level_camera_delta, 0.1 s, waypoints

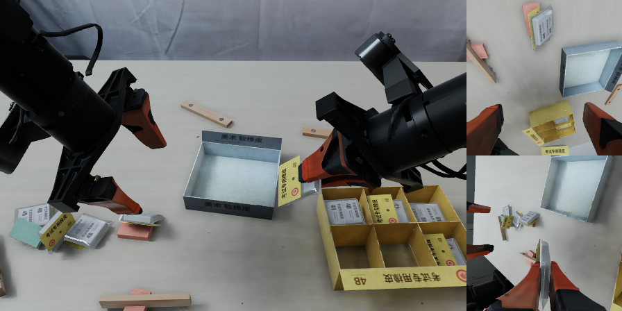R 83 319 295, -72 68 17, 69 72 8, 8. L -107 329 307, 45 89 9, 20 -20 96, 81. Camera 476, -1 71 71, 100 1 0

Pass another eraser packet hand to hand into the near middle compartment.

R542497511501502501492 L464513495503503513501
